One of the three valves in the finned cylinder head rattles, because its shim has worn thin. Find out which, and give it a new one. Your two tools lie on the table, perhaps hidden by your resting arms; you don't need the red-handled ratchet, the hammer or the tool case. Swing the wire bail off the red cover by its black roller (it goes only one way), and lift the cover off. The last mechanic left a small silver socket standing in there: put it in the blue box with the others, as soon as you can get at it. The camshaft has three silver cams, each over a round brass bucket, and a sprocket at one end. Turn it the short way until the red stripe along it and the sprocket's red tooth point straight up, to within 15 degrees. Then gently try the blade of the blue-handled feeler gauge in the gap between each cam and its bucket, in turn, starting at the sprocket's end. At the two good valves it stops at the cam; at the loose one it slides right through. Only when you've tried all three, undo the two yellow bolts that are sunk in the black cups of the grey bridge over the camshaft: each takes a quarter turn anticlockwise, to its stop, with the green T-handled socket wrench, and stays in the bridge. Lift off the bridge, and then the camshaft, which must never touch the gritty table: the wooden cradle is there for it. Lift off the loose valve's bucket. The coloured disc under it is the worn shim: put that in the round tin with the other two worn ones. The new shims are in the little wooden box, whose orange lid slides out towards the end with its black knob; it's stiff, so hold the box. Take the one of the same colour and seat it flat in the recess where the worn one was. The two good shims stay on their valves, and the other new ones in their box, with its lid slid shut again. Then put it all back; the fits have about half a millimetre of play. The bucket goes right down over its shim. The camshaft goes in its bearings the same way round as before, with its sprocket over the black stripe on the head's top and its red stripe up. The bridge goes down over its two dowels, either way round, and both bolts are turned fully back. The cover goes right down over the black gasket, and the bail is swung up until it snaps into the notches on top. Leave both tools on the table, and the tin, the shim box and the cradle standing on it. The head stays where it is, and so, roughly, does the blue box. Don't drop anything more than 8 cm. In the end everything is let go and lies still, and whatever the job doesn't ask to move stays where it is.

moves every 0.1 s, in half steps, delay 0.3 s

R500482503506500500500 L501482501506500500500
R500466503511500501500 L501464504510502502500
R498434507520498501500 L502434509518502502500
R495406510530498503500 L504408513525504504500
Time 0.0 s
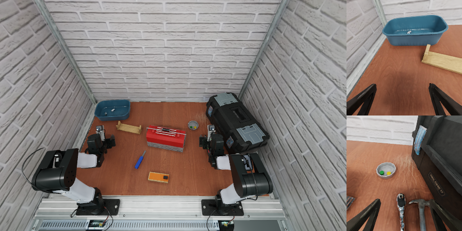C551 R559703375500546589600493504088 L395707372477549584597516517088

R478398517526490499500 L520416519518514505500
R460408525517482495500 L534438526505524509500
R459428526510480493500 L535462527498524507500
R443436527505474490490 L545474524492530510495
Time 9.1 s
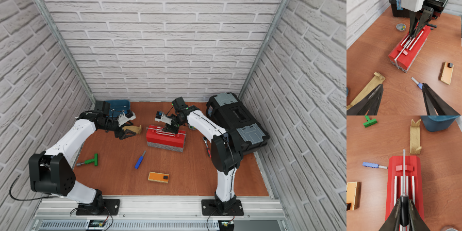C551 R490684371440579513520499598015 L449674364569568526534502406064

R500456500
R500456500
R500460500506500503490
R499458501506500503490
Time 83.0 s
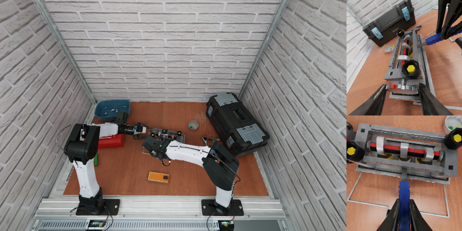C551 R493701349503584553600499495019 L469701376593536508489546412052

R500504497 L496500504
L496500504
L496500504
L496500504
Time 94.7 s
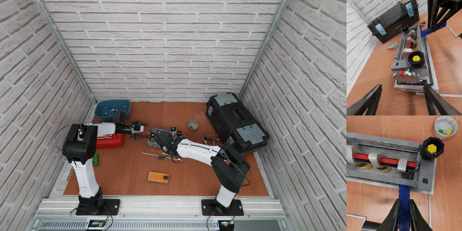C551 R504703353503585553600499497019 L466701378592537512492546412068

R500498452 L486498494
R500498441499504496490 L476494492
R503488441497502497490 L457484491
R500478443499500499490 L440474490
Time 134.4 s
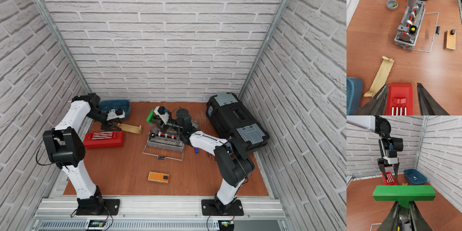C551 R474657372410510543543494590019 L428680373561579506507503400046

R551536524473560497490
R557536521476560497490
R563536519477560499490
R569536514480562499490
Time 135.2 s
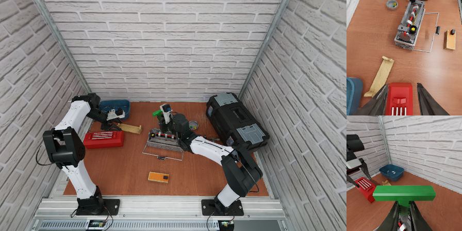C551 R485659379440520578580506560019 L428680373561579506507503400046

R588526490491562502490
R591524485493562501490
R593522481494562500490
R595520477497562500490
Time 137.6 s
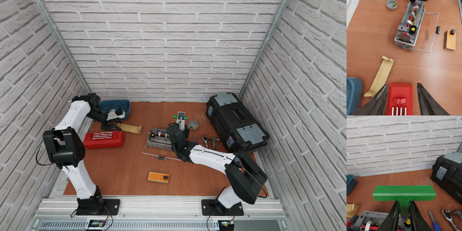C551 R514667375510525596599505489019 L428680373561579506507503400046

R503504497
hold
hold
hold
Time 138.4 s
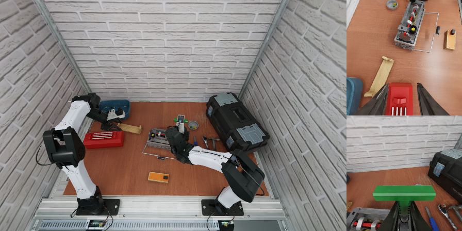C551 R515672374513527595599501486019 L428680373561579506507503400046

hold
R497500503
R497504503
R497506503499500499490
R496508504
R497508506
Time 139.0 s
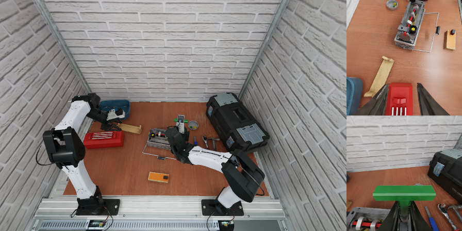C551 R515673374514528595599500486019 L428680373561579506507503400046

R497508506499500499490
R497506506
R497508506
R497512506497500497490
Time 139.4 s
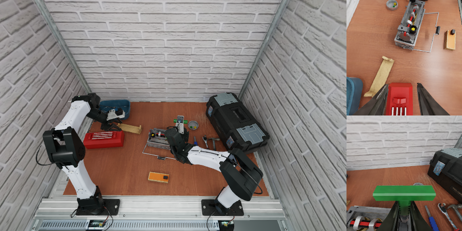C551 R515675374514529595599499486019 L428680373561579506507503400046

R494516505
R495516507496500496490
R497516506496498496490
R496516501499498496490
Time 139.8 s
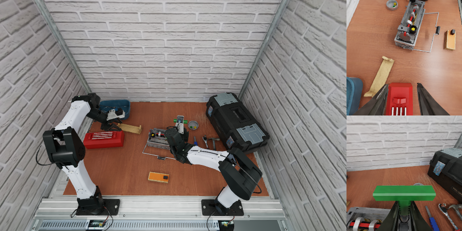C551 R514675375515528595599499485019 L428680373561579506507503400046

R494510497504496496490
R495510494509496495490
R495508491513498494490
R496506493512498495490
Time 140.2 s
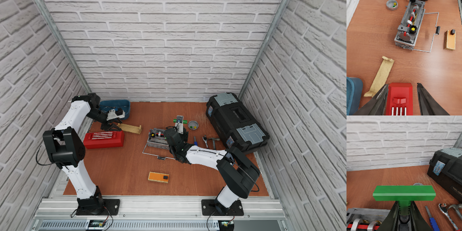C551 R514676375516528595599498484019 L428680373561579506507503400046

R496506496507498496490
R497504497
hold
hold
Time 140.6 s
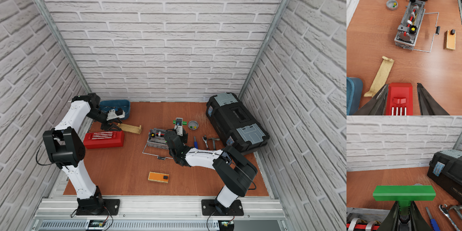C551 R514677374516523596599497484019 L428680373561579506507503400046

hold
hold
hold
hold
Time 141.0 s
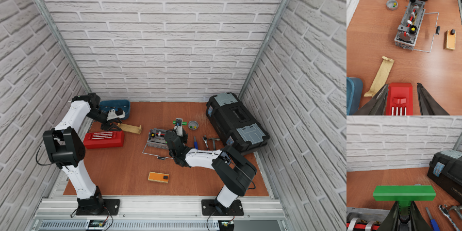C551 R514678374516522596599497485019 L428680373561579506507503400046

hold
hold
R503504500500494503490
R507508502503486506490
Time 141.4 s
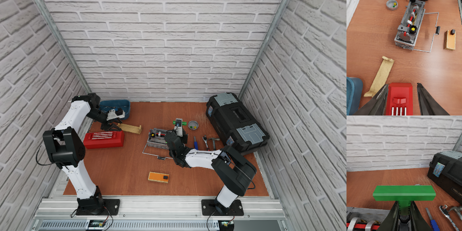C551 R514678374515521596599496485019 L428680373561579506507503400046

R506508503501472504490 L518500505501504501507
R500506503499456501490 L538500509504508502507
R497506503494450497490 L563498516507510502509
R494506503496450496490 L584498521510512502506
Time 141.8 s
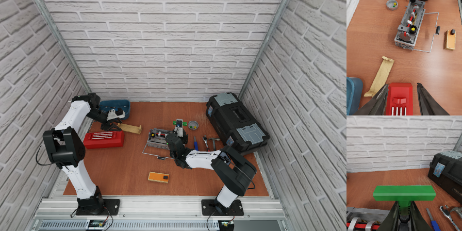C551 R514678373511519598599500488019 L428680373561579506507503400049

R494508503495458494490 L577498525511510501500
R494506503496460496490 L575496527511508501507
R494508503496460496490 L577494525514508501507
R496508501496460496490 L584492527514508501500
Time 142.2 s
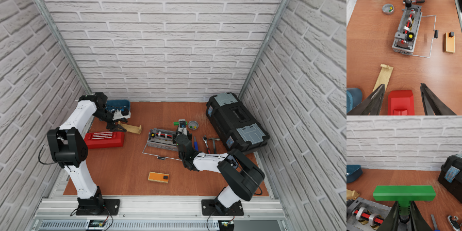C551 R514678374489519598599501511019 L440680373561579503499505400058

R496506501496460496490 L591492523516510499507
R494508500496460496490 L591492520514510498507
R494508500497460497490 L588494520514508498500
R494508500497458497490 L588496517514508498506
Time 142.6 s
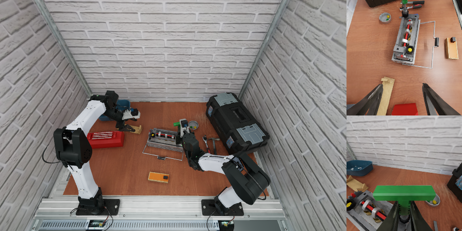C551 R514678374472519594596500528019 L453678374562578503492510401068

R494508500497456497490 L591498515513508496506
R494508497496460496490 L583500514511506498500
R494508497497456494490 L566506519509502498500
R493508495497450494490 L550512525507500499500
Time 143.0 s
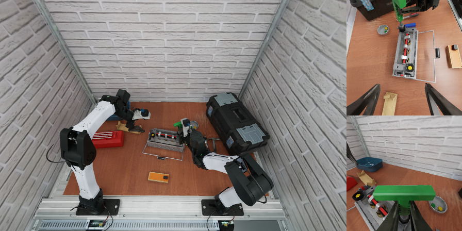C551 R513677374455519587589500546019 L467677373564577502485515402077

R493508495497446494490 L540518523
R493508495497444494490 L539522522
R493508495497442494490 L540524518503500503500
R493508495497442494490 L543532515500502503500
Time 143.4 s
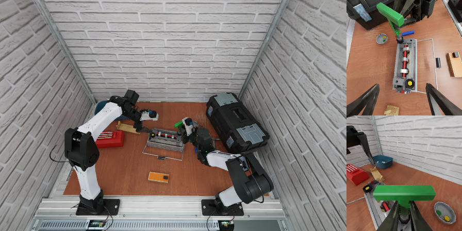C551 R513677374440519578579500561019 L475676372566575501483517403077

R495508494497442494490 L542540514498502504506
R495508494500444494490 L542542514498502504506
R496506493500444497490 L539538513500502503500
R499502493500444497490 L535538515501502504500
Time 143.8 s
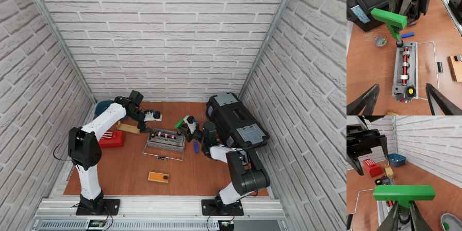C551 R512677374421519558559501580019 L480678371566575500481516403078

R500502494500444497490 L528536516501500504500
R500502494503446497490 L522536518501500504500
R502500493504454499490 L517536519500500506500
R505500493506464500490 L516540518
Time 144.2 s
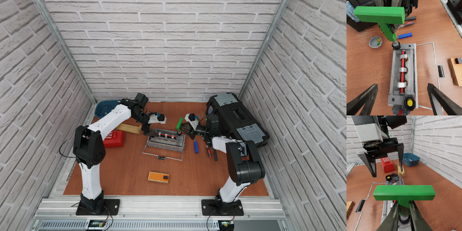C551 R512677373408519534535501594019 L485683370565576496479512403082

R505500493506476500490 L515532516
R503498494506482500490 L512528513500500503500
R504500496504486499490 L512530513
R504500499503490500490 L509534513498500504500
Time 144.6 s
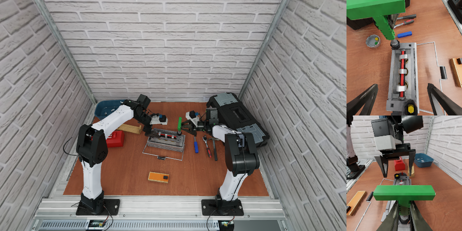C551 R512677373402519511512502599019 L486686371564577494479510403082

R504500499503494500490 L509534513
R506500500 L511534512
R506498500 L511530512498500504500
R504498502497514500490 L511530512
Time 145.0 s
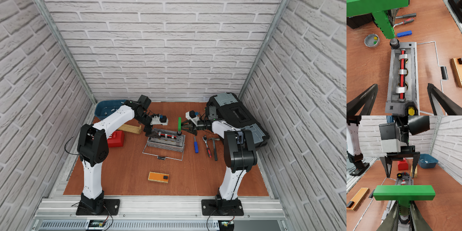C551 R512677373402519507507500600019 L486688371564577493478509403082

R501496501497528500490 L509532510
R500496500500528500490 L509526510
R500494506496522498490 L509520510
R500496508489514499490 L509520510
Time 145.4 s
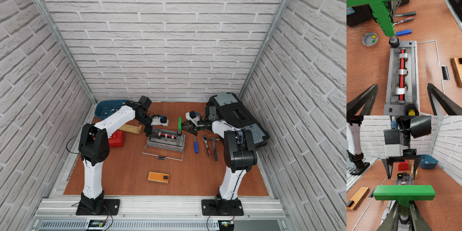C551 R512677372402517509509497600019 L487690371563577492478508403082

R501496504492508500490 L509520510
R501496501494506500490 L509518510
R500496500 L505510509
R500496497 L502500509
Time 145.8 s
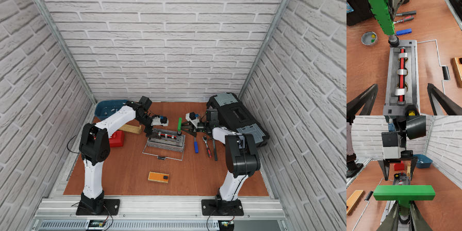C551 R512677373403518516516499599019 L487691371563577491478507403082

R500496497 L500494506
R500496497 L500496503
R500496497
hold
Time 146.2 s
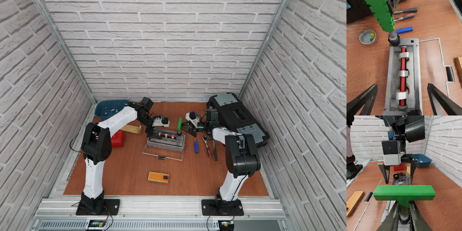C551 R512677373403519517518500598019 L488693372562578492478508403082

R500496497
hold
hold
L499510499497500503500
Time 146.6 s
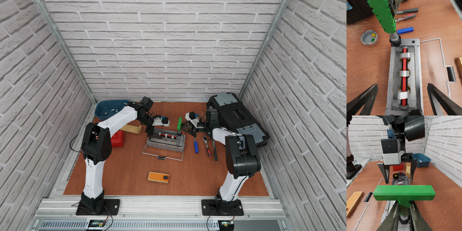C551 R512677373404519518519500598019 L488693372562578493478508403082

L499520499494500503500
L500526497493498504500
L500524497494500503500
L500522497494500503500
L500522497
L500526497494500503500
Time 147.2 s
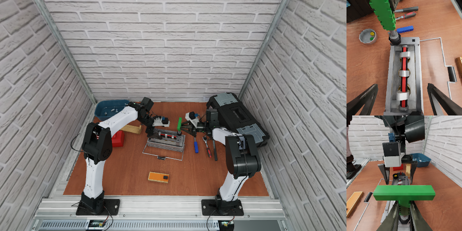C551 R512677373404519518519500598019 L488694372562578492479506403082

L502528496493500504500
L500526494493500504500
L500520494
L502512496
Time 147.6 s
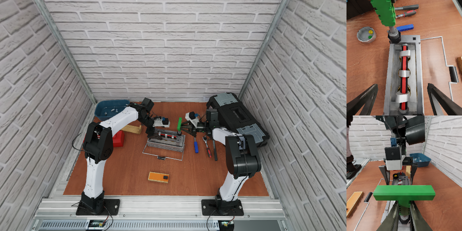C551 R512677373404519518519500598019 L488696373561579491479505402082

L502508496
L502508496
L500508497
L500508497
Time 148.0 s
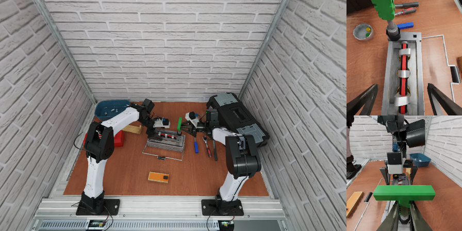C551 R512677373404519518519500598019 L488698372560579489479503402082

L499506499
hold
hold
hold
L500500500500500500460
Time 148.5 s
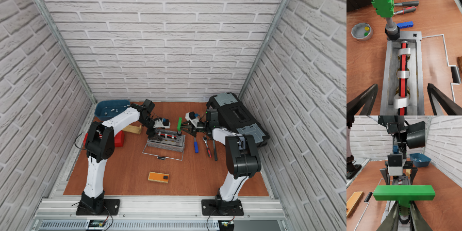C551 R512677373404519518519500598019 L488699372560579489479502402082

L500500500500500500460
L501500501501500499460
L500500500500500500460
L500500500500500500460
hold
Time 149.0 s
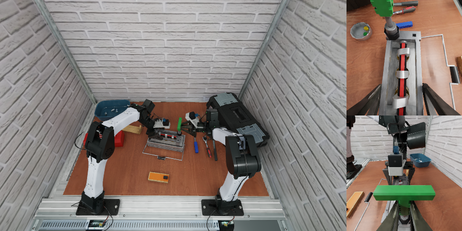C551 R512677373404519518518500598019 L488699372560579488479502402064

hold
R501494501503500500490
R503488503506500503490
R501480501507500502490
R500474500508500503490
R500478500507500502490
R501480501507500502490
R501484501507500502490
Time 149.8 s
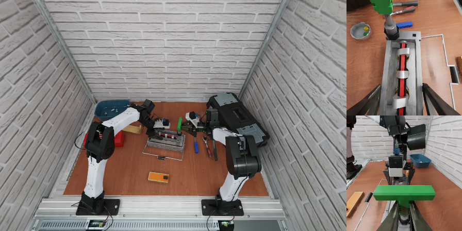C551 R512675372403518518518498598019 L488699372560579488479502402064

R503484503507502502490
R503480503508502500490
R504480504508504500490
R503488506506504500490
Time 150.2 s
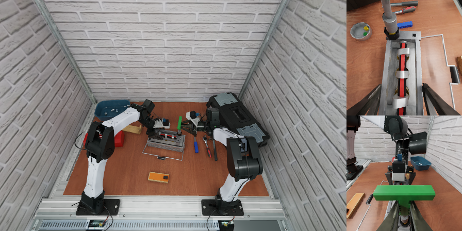C551 R512673371403517517517497599019 L488699372560579488479502402064

R503494506
R504502507
R503502506
R503504506
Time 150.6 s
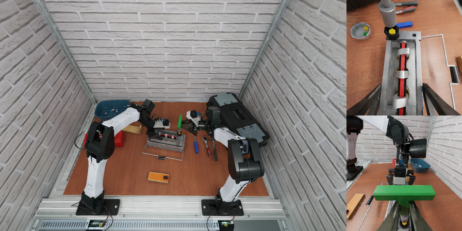C551 R512670371403515517517494598019 L488699372560579488479502402064

R503504506
R503504506
R503504506
R503504506
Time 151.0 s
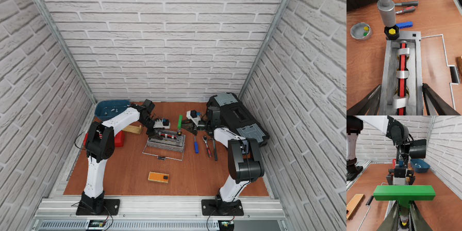C551 R512670371403515518517493598019 L488699372560579488479502402064

R503504506
R501504504
R501504504
R500504503
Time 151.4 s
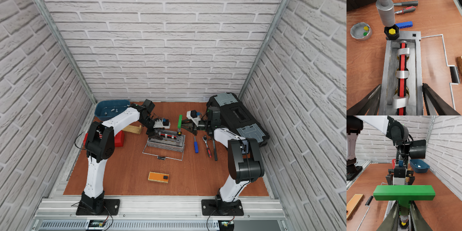C551 R512669371403515518517493598019 L488699372560579488479502402064

hold
hold
hold
hold
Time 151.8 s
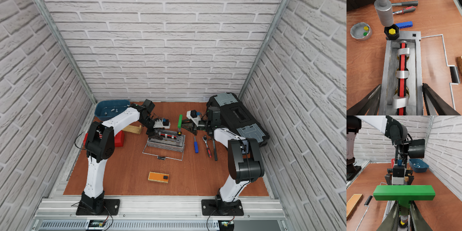C551 R512670372403515519518493598019 L488699372560579488479502402064

R501488499503502497490
R503476497507504496490
R501450486514504495490
R497426476523504496490
R497442473519514488490
R500472479511524479490
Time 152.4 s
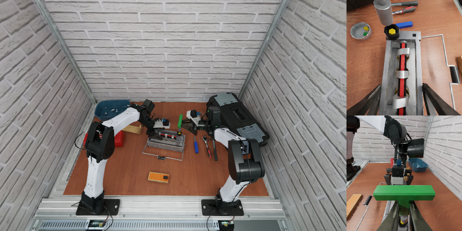C551 R512668372404516521520491598019 L488699372560579488479502402064

R504510478500530470490
R510530478496534463490
R521544476494536457490
R528548472492536456490
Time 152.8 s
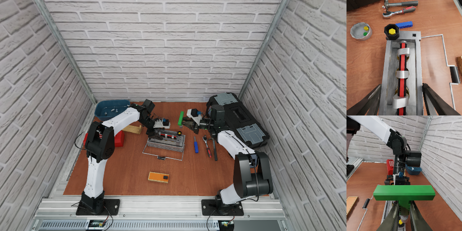C551 R513658367407520532528479594019 L488699372560579488479502402064

R537562472490534453490 L501486501504500499490
R541574471487530453490 L500472503507500496490
R547584468484528450490 L500454503512500495490
R552588462483524448490 L501436504515500492490
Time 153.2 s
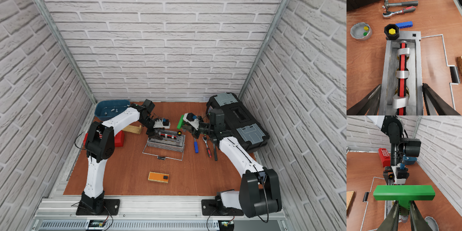C551 R516662363420537547540475588019 L488699372560579488479502402064

R555580459484520447490 L500408506522498488490
R556574458486518448490 L498378507528498486490
R544556465489512458490 L498376507529498485490
R544556463488510460490 L496374525528490483490
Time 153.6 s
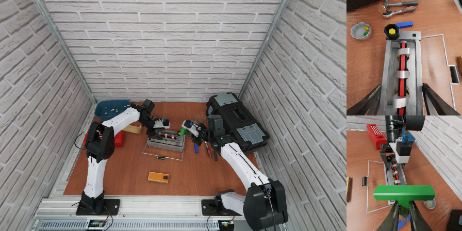C551 R521672359435555552545472585019 L488699372560579489479502402064

R547558463487508458490 L493384544525482483490
R541550465488504463490 L493400549523482484490
R542554463485502462490 L488398567525476483490
R543554461484502461490 L487392579526470482490
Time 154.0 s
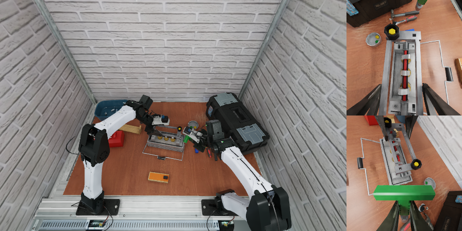C551 R528681354451570553545469583019 L488688373562578497481512403064

R539550462483500464490 L489392577526472482490
R540554458481500464490 L488408586522468483490
R545560457478498461490 L487428593518466484490
R539556460479498465490 L487446584514470485490
